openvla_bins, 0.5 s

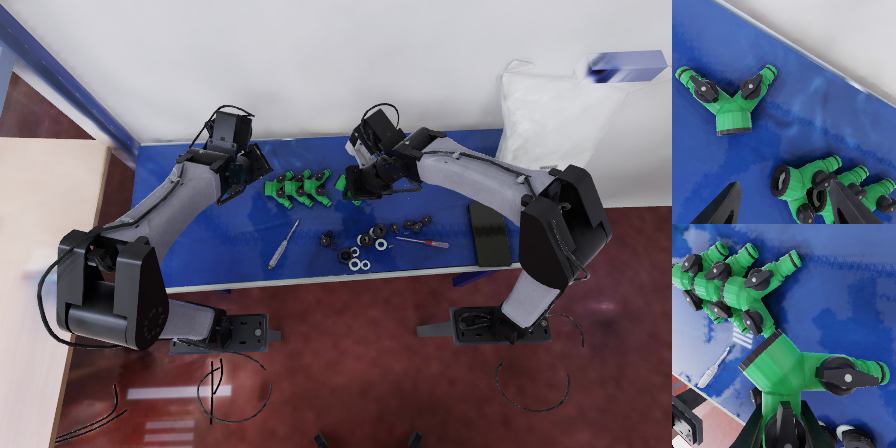R 34 -68 780, -47 26 84, 86 -8 50, 22. L -200 -126 790, -1 -16 99, 86 -51 -7, 62. Camera 802, 0 -32 -95

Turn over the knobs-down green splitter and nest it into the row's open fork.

124 128 145 175 129 95 0 122 126 136 122 114 127 174
